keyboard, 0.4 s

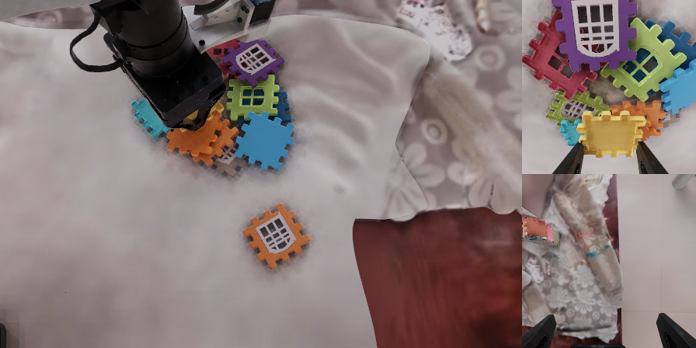R 406 402 436, -7 89 45, 99 2 12, 95. L -137 664 328, 0 100 -5, 59 -4 -81, 50. Camera 711, -8 93 35, 100 9 0

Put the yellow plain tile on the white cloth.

L> a2 r1 s50 e3 j1 x10
